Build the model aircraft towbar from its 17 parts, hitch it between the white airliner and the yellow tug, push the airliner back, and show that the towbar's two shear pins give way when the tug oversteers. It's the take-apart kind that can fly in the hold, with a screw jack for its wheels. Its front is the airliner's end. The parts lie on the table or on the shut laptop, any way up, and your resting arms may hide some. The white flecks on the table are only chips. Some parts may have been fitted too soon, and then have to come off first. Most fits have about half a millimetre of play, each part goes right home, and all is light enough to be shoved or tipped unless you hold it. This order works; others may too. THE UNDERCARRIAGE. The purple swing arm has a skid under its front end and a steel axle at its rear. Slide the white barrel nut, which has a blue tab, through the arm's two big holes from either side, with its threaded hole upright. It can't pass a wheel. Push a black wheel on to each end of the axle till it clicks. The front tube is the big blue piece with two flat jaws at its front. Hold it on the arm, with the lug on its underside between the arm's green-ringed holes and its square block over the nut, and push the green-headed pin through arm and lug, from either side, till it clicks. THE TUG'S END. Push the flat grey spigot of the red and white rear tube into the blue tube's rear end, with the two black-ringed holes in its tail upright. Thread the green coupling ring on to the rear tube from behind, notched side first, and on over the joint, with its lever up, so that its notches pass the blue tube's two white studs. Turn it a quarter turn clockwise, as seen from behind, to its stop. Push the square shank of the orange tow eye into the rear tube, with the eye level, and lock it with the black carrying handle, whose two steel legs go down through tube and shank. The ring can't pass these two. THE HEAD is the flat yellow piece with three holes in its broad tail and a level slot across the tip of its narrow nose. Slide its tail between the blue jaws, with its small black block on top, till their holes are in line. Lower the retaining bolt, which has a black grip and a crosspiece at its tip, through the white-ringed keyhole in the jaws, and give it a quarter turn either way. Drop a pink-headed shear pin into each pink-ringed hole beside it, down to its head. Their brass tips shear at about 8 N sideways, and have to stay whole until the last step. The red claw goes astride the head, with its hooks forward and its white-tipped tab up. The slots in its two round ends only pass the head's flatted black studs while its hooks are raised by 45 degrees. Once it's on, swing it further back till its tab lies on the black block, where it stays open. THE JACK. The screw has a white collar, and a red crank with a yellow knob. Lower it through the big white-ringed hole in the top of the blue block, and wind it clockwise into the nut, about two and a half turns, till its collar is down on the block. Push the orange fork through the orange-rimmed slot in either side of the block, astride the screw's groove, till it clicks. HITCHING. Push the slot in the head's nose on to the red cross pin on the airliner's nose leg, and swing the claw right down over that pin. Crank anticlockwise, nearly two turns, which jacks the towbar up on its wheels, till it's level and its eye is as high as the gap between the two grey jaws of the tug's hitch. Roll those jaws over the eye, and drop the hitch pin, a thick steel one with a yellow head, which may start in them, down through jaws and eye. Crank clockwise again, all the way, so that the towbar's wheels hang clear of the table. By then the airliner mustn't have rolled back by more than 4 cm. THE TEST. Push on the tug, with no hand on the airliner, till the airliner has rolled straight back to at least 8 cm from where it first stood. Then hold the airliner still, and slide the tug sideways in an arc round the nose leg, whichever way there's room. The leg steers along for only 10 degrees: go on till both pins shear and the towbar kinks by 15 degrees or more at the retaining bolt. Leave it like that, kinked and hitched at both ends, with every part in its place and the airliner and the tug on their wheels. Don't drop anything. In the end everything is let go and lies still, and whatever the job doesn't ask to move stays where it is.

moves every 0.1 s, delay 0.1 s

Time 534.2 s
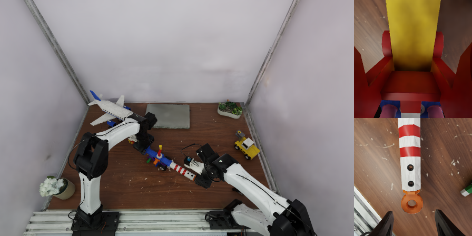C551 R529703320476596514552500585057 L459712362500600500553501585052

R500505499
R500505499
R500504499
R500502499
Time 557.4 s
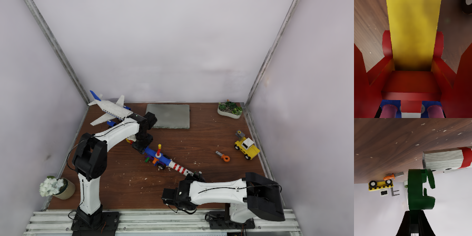C551 R528696323531557576415482549011 L456710362494600503550500587052

R515525496489502488490 L511507497496504494490
R516523494488502489490 L512509496496505493490
R517521493488502489490 L514510496496505492490
R518520491488503490490 L515511496495506492490
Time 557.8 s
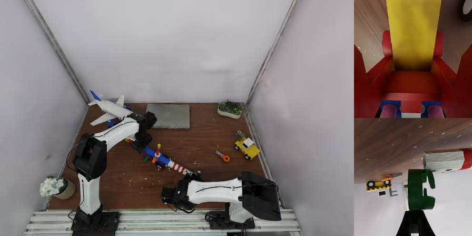C551 R527697324531556576414483548011 L455709363491600504548501587052

R519520491488503490490 L516511496495506492490
R519520491488503490490 L516511496495506491490
R519519491488503490490 L516511496495506491490
R519519491488503490490 L516511496495506491490
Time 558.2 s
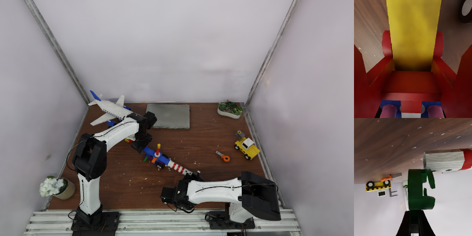C551 R527697324531556576414483548011 L455709363491599504548501587052

R519519491488503490490 L517511495495506491490
R519519490488503490490 L517511495495506491490
R518513491488503490490 L516511496495506491490
R517507492488503490490 L516511496495506491490
R516502492488503490490 L516511496495506491490
R515497493489503490490 L516511495495506491490
R515491493490502490490 L516511495495505491490
R515487494492501490490 L515511494495505492490
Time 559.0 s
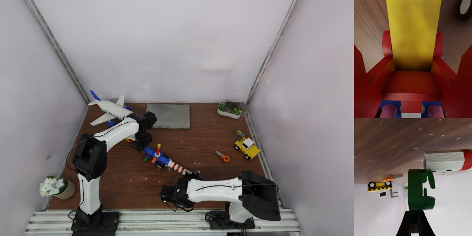C551 R527697324532559574415485550011 L455709363492600504550500587052

R518484493493501490490 L513510495495503493490
R520483491494501491490 L511508495495502495490
R524486490495501492490 L509506495496502496490
R527490488496500493490 L505503496497501498490
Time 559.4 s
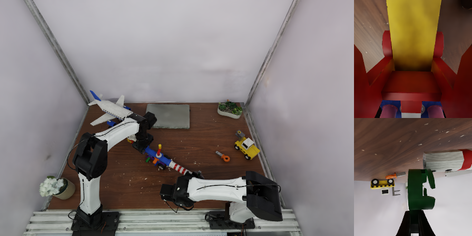C551 R528694322534561571415489551011 L458711362498600501552500586052

R526500489496501493490 L502501498
R525508490496500491490
R522510492497501491490 L499499499
R516509494498500493490 L498499499
